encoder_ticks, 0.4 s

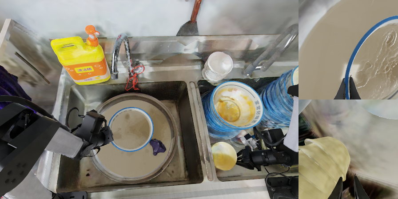R joints 5 144 7 51 -37 31, 105 -287 61, 1 62 -78, -43 -71 -57, 17. L joints -27 111 22 24 7 -46, 238 254 98, 31 -30 -90, 24 -90 38, 4. Camera 64 119 846, 41 -6 -91, -6 -100 4
2099,3688,2133,2624,1621,2405,17,1739,3315,2297,2316,2131,1525,4

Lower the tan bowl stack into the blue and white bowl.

2148,3674,2122,2638,1604,2486,16,1736,3316,2290,2309,2139,1524,0
